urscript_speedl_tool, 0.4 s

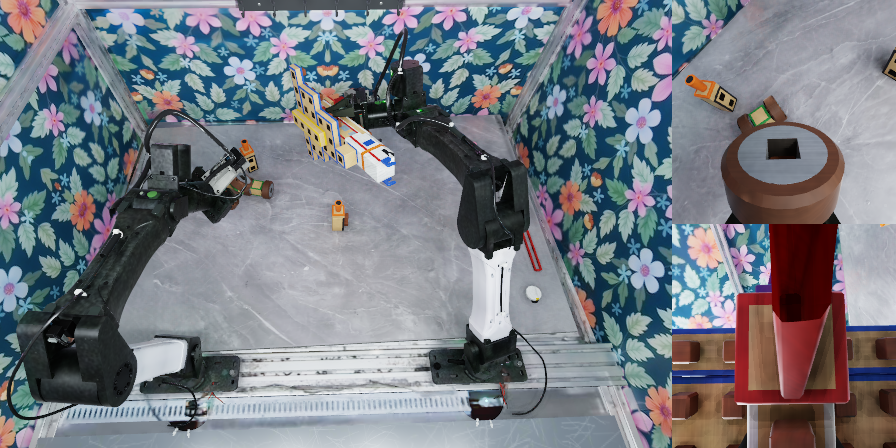R -14 587 615, -99 14 -3, 14 96 -25, 32. L -223 671 486, 36 69 63, 69 25 -68, 32. Camera 877, 1 86 51, 100 -1 0

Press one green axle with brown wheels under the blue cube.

speedl(in_tool([0.000, 0.000, 0.000, 0.00, 0.00, 0.00]), a=5) # right
rq_move(255) # right
speedl(in_tool([0.103, 0.067, 0.003, -0.12, 0.47, -0.24]), a=5) # left
rq_move(255) # left
